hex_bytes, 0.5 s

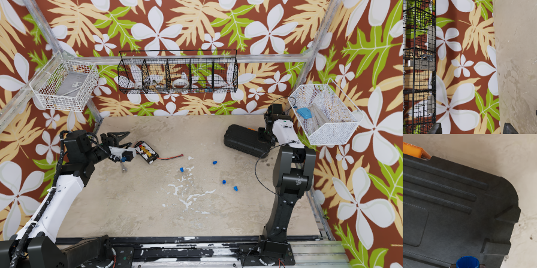R 313 773 608, 8 93 36, 99 -3 -16, 14. L -300 605 488, 56 31 77, -5 94 -34, 44. Camera 874, -1 76 65, 100 1 0

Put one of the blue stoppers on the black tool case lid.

7B58008957E97F3810FFF800800800800800800867
